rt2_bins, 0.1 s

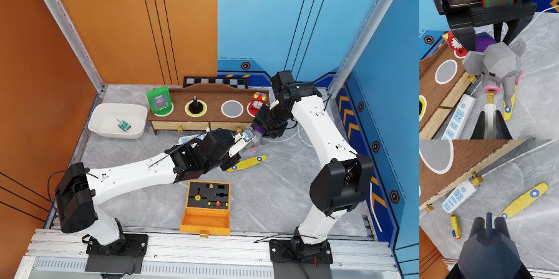R 351 -160 209, 15 38 -92, -43 -81 -40, 47. L 278 -82 226, 65 -52 -55, -75 -56 -36, 12. Camera -134 -26 905, 54 4 -84, 4 -100 -2

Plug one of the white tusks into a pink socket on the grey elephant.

0 128 128 128 128 128 128 255 128 128 128 128 128 128 255
